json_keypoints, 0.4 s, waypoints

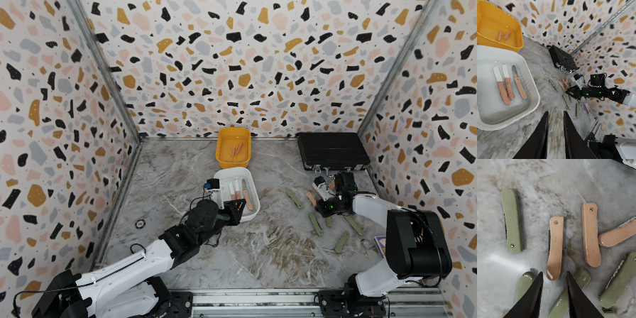R 331 -283 29, 39 16 -91, 38 -93 0, 34. L 249 50 214, 70 -63 -32, -29 -67 68, 22. Camera -126 67 871, 65 -1 -76, -1 -100 1
{"right": {"points": [284.2, -301.8, 138.2, 320.9, -258.0, 29.3, 341.3, -307.9, 29.4]}, "left": {"points": [165.1, 126.5, 252.4, 243.1, 36.2, 227.8, 255.5, 64.4, 199.3]}}

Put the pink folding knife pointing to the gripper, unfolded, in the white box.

{"right": {"points": [281.2, -301.3, 126.6, 315.4, -256.7, 17.2, 335.8, -306.5, 16.6]}, "left": {"points": [165.1, 126.5, 252.6, 243.1, 36.2, 227.8, 255.5, 64.5, 199.2]}}
